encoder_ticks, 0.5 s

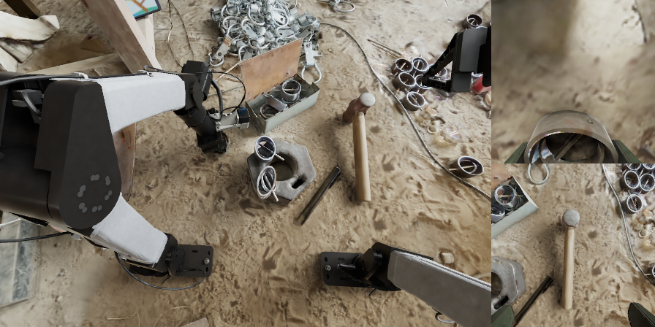R joints -13 77 98 -83 -6 -12, 280 -272 307, 49 1 -87, 2 -100 1, 92. L joints -9 104 63 -43 13 63, 325 139 20, 7 -24 -97, -96 -29 0, 66. Camera 38 26 542, 38 6 -92, 5 -100 -4
1906,2924,3161,1109,1974,1909,92,1943,3232,2767,1562,2196,2765,66

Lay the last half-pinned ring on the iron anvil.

1906,2924,3161,1109,1974,1909,92,1938,3220,2790,1525,2186,2761,24
